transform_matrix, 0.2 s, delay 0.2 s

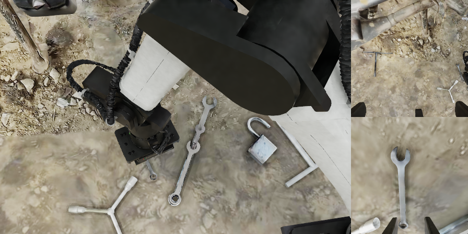R 234 -9 39, 0 -2 -100, 29 -96 2, 29. L 273 321 509, 47 -1 -88, -3 -100 0, 94. Camera 0 -5 698, 42 -9 -90, -15 -99 3
right matrix: 0.958 0.288 -0.002 0.234 0.288 -0.958 -0.020 -0.009 -0.008 0.019 -1.000 0.039; gripper: 0.029
left matrix: 0.882 -0.026 0.471 0.273 -0.025 -1.000 -0.009 0.321 0.471 -0.004 -0.882 0.509; gripper: 0.094

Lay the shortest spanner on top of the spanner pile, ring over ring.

right matrix: 0.963 0.269 0.004 0.239 0.269 -0.963 -0.008 -0.001 0.002 0.008 -1.000 0.032
left matrix: 0.881 -0.025 0.472 0.272 -0.024 -1.000 -0.008 0.321 0.472 -0.004 -0.882 0.509
